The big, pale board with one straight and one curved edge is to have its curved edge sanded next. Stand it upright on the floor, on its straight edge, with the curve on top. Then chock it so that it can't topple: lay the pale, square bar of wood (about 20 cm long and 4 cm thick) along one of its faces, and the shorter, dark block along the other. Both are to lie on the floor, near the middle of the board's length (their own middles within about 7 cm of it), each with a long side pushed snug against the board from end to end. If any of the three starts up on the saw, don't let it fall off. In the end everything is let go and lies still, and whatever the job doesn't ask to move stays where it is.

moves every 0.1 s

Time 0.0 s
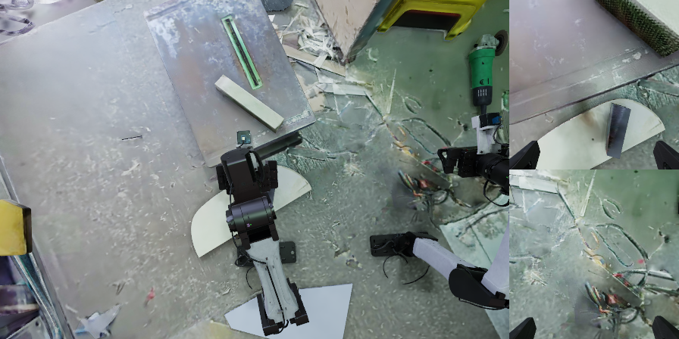C584 R638697282497590544600500509095 L500696272497588547600500506095

L505513494499502500500
L509526489498503500500
L512531486499504500500
L513528488502505501500
L512527491504506502500
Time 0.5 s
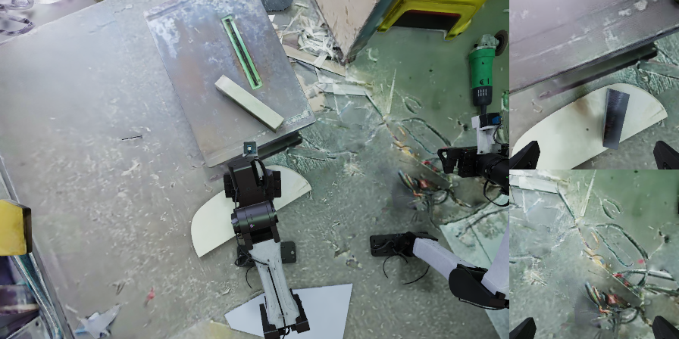C584 R638697282497590544600500509095 L504708265500591541600498503095

L511526494504506502500
L511527494504506502494
L511528495504506502494
L511527494504506502500
L511527494504506503500
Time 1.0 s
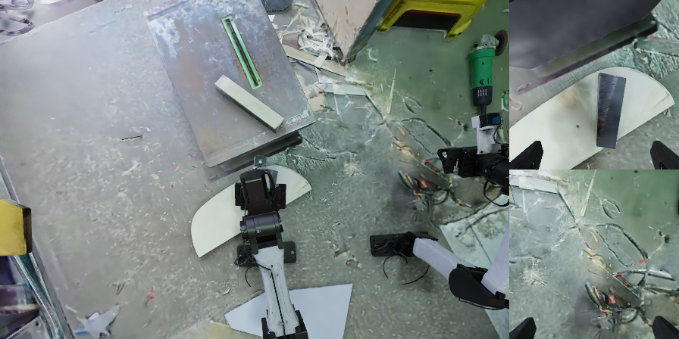C584 R638697282497590544600500509095 L510723258503592538600498496089

L510527494504506503500
L509526494503505502500
L505516499504503502500
L504512501504503502500
L504511502504503501500
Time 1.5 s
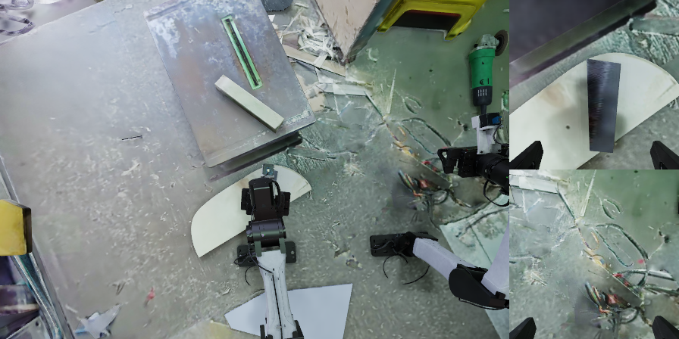C584 R638697282497590544600500509095 L514733254505593538599499490089

L504512500503502501500
L504511500503502501500
L504508501503502501500
L503506501503501501500
L502505502503501501500
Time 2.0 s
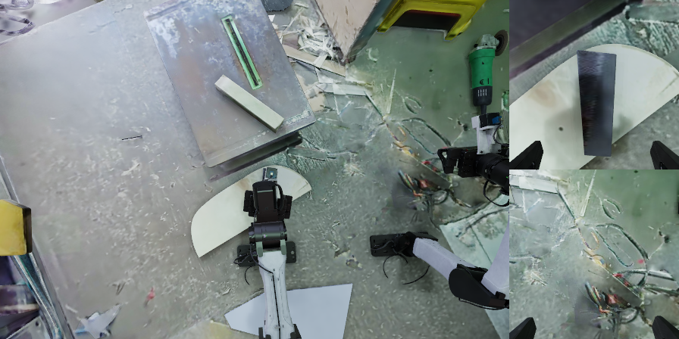C584 R638697282497590544600500509095 L516738252506593537599499486089

L502505501503500501500
L502505501
L501504502
L500502503
L499500504
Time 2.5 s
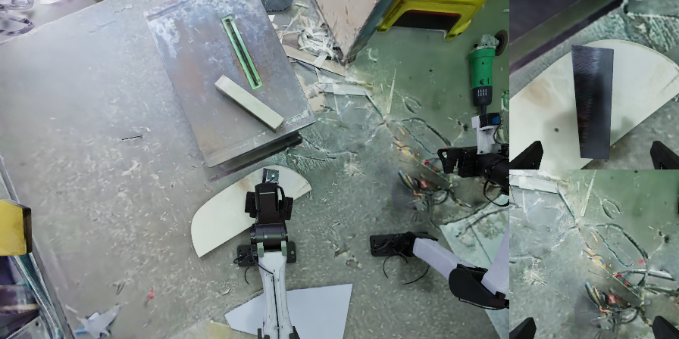C584 R638697282497590544600500509095 L517741252506593537599499486089

L500498504
L500498504
L500498503
L499498503
L499498503
L499498503
L499499503
L499498503
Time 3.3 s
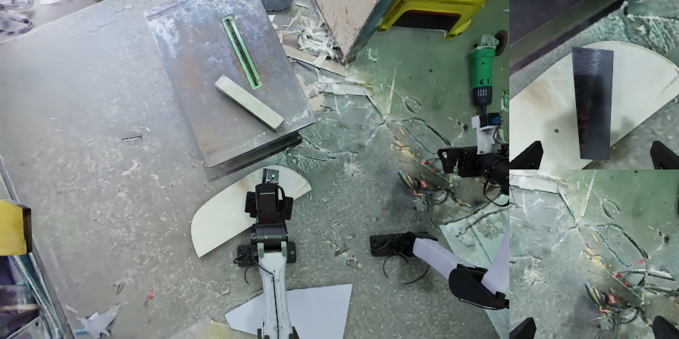C584 R638697282497590544600500509095 L517740252506592538599500486089

L500499503
L499499503
L499499503
L500499502
L500499502
L500499502
L500499502
L500499502
L500500502
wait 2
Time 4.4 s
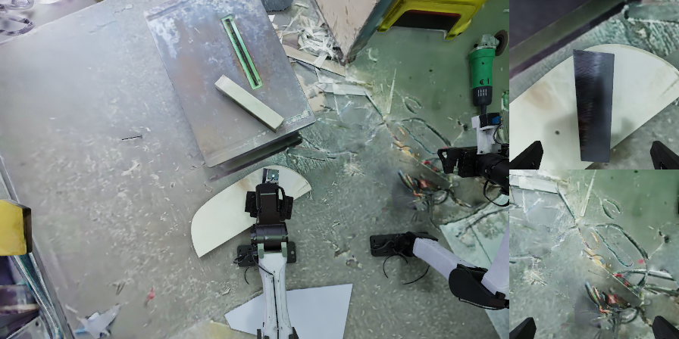C584 R638697282497590544600500509095 L517740252505592539599500486089

hold
hold
L500514505
L500528510
L501534512
L501533516501499500500
